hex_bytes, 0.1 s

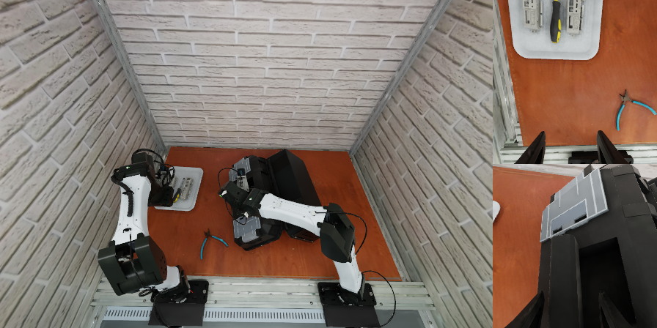R -1 723 455, -2 64 77, 99 -7 8, 53. L -302 682 370, 0 99 17, 100 0 -2, 48. Camera 884, 1 77 64, 100 -2 0

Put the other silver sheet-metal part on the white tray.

80B7BD6F67C27F37B96C680080080080080080079E
